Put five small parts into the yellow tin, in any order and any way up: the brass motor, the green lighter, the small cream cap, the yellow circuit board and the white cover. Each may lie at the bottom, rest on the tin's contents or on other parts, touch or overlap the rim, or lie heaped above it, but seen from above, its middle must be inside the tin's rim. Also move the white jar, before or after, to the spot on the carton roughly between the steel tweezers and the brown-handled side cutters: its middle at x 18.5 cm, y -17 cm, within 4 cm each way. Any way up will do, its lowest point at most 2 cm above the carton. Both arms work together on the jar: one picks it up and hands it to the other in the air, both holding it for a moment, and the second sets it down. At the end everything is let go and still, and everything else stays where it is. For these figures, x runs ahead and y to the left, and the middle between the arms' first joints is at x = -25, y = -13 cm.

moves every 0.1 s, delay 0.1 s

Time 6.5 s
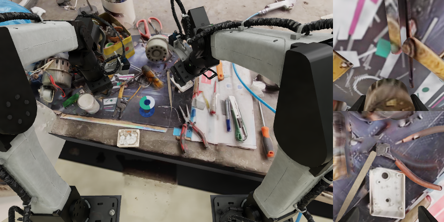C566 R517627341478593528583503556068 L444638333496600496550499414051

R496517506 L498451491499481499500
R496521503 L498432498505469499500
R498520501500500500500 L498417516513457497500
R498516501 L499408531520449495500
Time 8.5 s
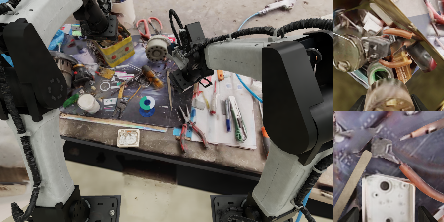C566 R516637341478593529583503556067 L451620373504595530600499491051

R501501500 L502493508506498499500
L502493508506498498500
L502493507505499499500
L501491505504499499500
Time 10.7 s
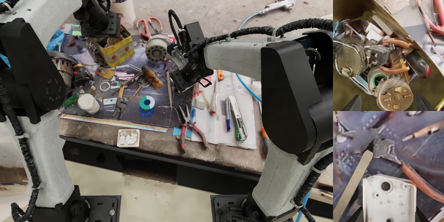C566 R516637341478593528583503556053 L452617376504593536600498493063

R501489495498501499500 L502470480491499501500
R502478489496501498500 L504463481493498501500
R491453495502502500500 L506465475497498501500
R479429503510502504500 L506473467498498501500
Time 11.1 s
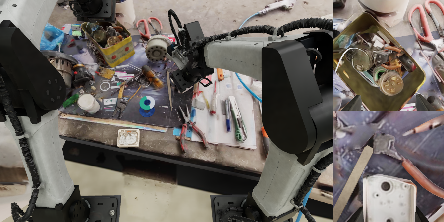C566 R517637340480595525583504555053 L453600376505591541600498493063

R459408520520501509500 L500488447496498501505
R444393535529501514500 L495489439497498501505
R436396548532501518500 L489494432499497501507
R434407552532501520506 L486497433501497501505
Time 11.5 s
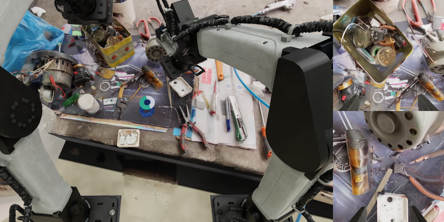C566 R505619344475590536582500557049 L454592359506592539600497493068

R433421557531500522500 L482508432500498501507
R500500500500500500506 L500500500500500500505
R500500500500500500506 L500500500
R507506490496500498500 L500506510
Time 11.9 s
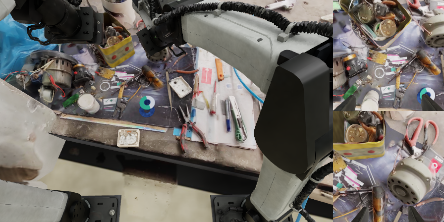C566 R491605353465579550582499558045 L452585344506590544600496494076

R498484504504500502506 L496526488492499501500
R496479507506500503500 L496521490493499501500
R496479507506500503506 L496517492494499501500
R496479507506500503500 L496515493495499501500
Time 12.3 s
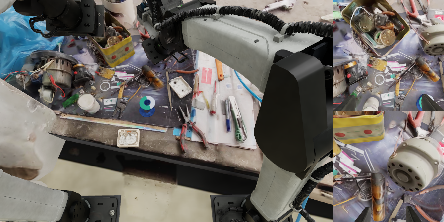C566 R493609351468583546582500558040 L452586346506590544600496494076

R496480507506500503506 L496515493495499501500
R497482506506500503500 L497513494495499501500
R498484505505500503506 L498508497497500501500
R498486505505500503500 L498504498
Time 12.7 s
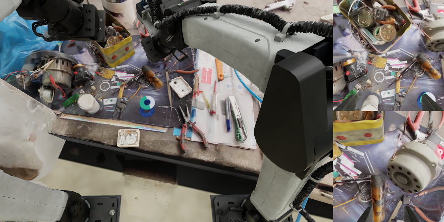C566 R493608352467582547582500558036 L452588344506591542600496494076

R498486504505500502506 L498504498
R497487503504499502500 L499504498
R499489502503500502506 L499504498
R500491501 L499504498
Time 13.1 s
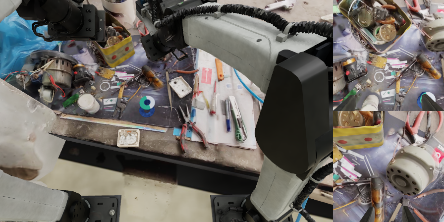C566 R492605353466580549582499557031 L452588344506591541600496494076

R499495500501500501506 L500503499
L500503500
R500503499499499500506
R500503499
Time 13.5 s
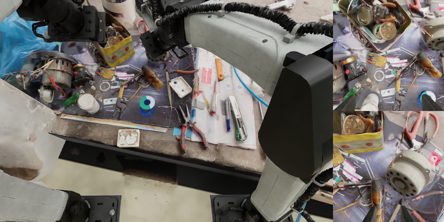C566 R492603353465579551582499557027 L452589343506591541600496494076

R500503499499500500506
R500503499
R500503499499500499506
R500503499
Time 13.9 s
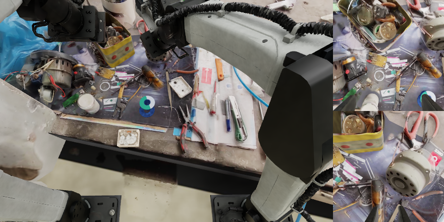C566 R492603353465579551582499557023 L452589343506591541600496494076

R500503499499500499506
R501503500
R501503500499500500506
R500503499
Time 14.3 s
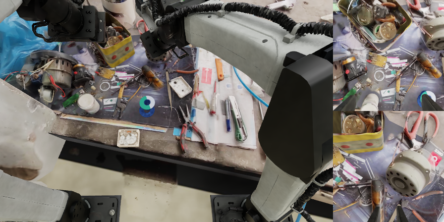C566 R492603353465579551582499557018 L452589343506591541600496494076

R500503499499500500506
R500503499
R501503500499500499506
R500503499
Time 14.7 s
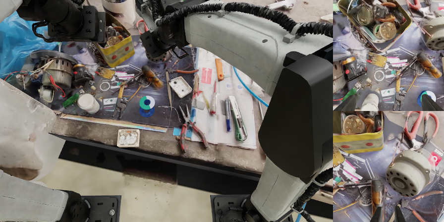C566 R492603353465579551582499557014 L452589344506591540600496494076

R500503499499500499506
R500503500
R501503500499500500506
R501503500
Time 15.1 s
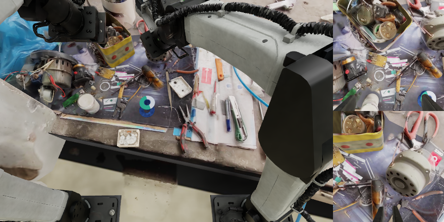C566 R492603353465579551582499557010 L452589344506591540600496494076

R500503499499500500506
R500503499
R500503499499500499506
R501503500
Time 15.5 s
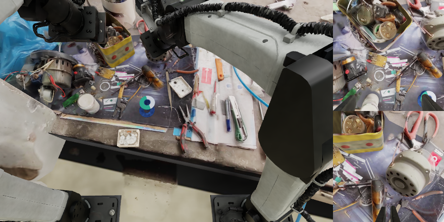C566 R492603353465579551582499557005 L452589344506591540600496494076

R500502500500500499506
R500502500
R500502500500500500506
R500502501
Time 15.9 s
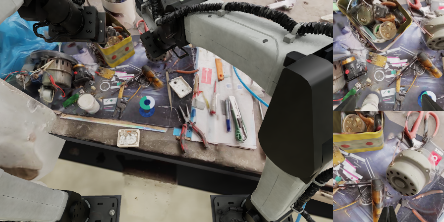C566 R492603353466579550582499557000 L452589344506591540600496494076

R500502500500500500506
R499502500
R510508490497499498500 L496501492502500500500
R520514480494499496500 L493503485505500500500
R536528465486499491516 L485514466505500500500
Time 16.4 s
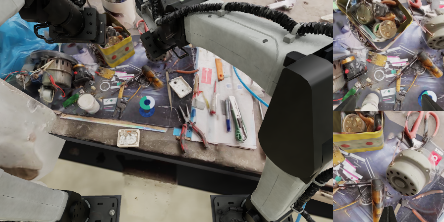C566 R493605352466580549582499558000 L452592342506592538600497493076

R549532455479499488516 L477513456508499500500
R550526460481500490540 L473517450510498501500
R545524467485499493540 L474524451510498500500
R534523474492499497537 L480528461508499500500
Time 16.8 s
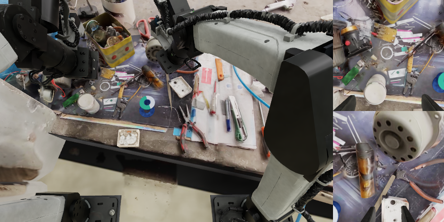C566 R507619343478592533583500556050 L443606321502594535600499497076

R525521480498498501517 L483527472507499499500
R517517481500499502506 L490520485506500499500
R511511485501499502500 L493517490505500499500
R503499493503499503500 L498505498506500499500
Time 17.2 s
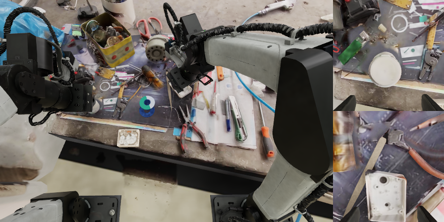C566 R515630335482595524583502555066 L438617310501595532600499499076

R500492497504499503500 L500497504507500499500
R499487500504499504500 L501490508508500499500
R499487499504499503500 L501488508507500499500
R499487498503499503500 L501489506506500499500
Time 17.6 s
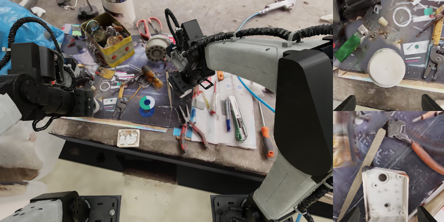C566 R516632334482595525583502555066 L437620309501595531600499499076

R500488498503499503500 L501490505506500499500
R500489498502499503500 L501491505506500499500
R500494499 L501494503504500499500
hold
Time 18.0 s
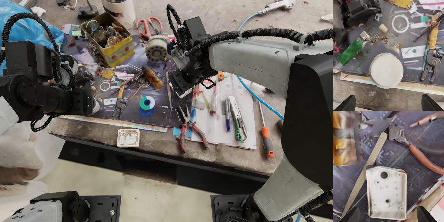C566 R516628334479594527583502556066 L437618310501593536600499499076

R500502498 L500502499
R500502499 L500502499
hold
hold
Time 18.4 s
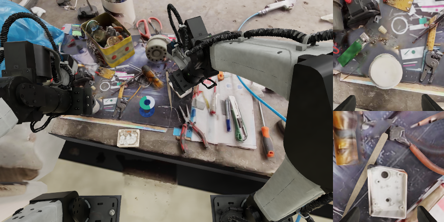C566 R516628334478594527583503556066 L437618310502593537600499499076

hold
R499506504502500500500 L499505510502500500500
R497510507504501501500 L498510520505500500500
R498517506503501501500 L498520522505500500500
R498523504 L498529520
R499525502500501499500 L499529514500500500500
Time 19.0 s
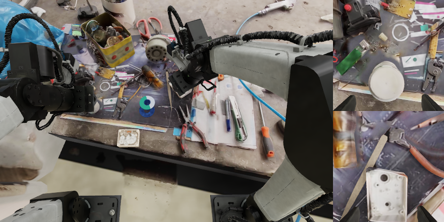C566 R515630335477593530583502556066 L437621314502592540600498499076

R500527500 L499525512499500500500
R501527497496500498500 L500518509499500500500
R502525495496500498500 L500515505498500500500
R502520496496501498500 L500511501
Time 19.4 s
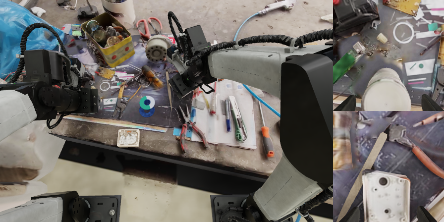C566 R515634335477592530583502556066 L437628316502592539600498499076

R501517497497501498500 L501510499497500500500
R501515498497501498500 L501508498497500500495
R501515498497501498500 L501508498497500500495
R501515498497501498500 L501507498497501500493
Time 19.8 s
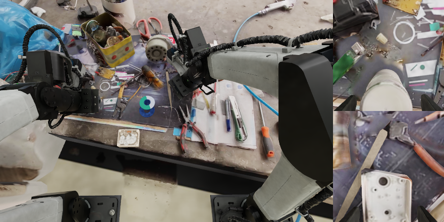C566 R516634335477593530583502556066 L437629317502592539600498499073

R501515498497500498500 L501507498497501500495
R501513498497500498500 L501507499
R501506499 L501507498
R501502500 L501505499
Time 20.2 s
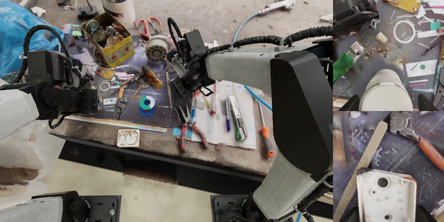C566 R516637334478593528583503556066 L437630316502593538600498499067

R501503500
R501503500 L500500500500500500495
R501503500 L500500500500500500495
R501502500 L500500501500500500492
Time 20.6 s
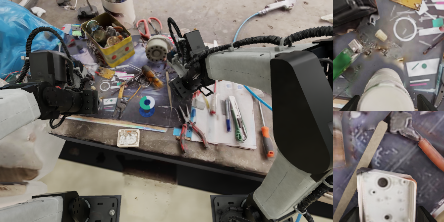C566 R516637334478593528583503556066 L437631316502593536600498499064

R500502500 L500500501500500500492
R500502500 L500500501500500500492
R501502500 L500499501500500500492
R501502499 L500499501500500500492
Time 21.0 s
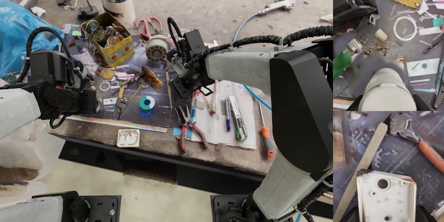C566 R516637334478593528583503556066 L437631316502593536600498499054

R501502498 L500499501500500500492
R501502498 L500499501500500500495
R502502498 L500499501500500500495
R502502499 L500499501500500500506
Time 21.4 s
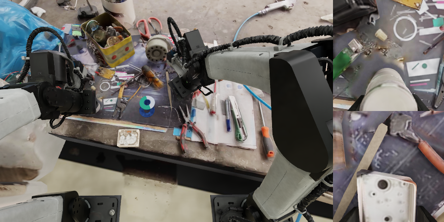C566 R515637334478593528583503556066 L437631316502593536600498499052

R501502498
R501502498
R501502498
R501502499
R501502498
R501502498500500500495
R502502498500501500495
R502503498
R502503497
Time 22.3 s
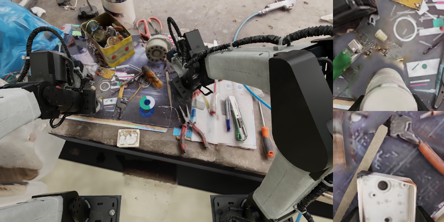C566 R515637335477593528582503556062 L437631316502593536600498499052

R502502497
R502502498
R502503498499500499495
R502503498499500499495
R501502497499500499492
R502503497499500499492
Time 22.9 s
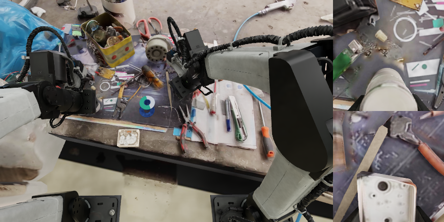C566 R515637335477593528582503556056 L437631316502593536600498499052

R502503497499500499492
R503503497499501499492
R502503497499501499495
R502503497499501499495
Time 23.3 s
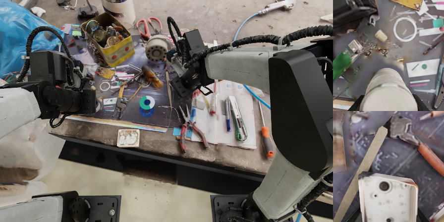C566 R515637335477593528582503557053 L437631316502593536600498499052

R503503497499501499506
R503503497
R503503497
R502502497
R502503497
R502503497
R503502497
R503502497
R503503497
R502502497
R502502497
R502503497
R503503497
R505491492497502498500
R506480487494503496500
R496456498500505498500
R485431512508507500500
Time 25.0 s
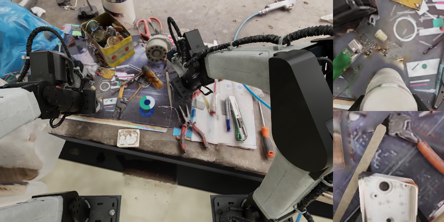C566 R517637333481595524584503554053 L437631316502593536600498499052

R461410535520508507500
R445396552529508513500
R435395560533509518500
R433401562534509520500
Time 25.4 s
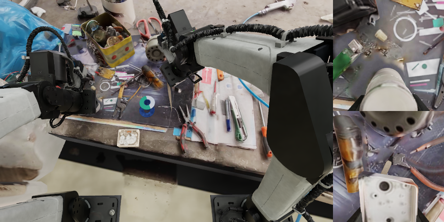C566 R506622342481591537586497550053 L437631316502593536600498499052

R431415563532509522500
R430430564530509523500
R430446561525508523500
R430450559523507523500
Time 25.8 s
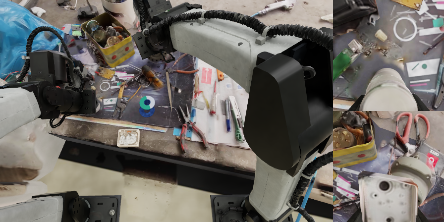C566 R486606359472575560590498543053 L437631316502593536600498499052

R429456557522506523500
R429461553520504521500
R438474540517502517500
R448484529514501514500
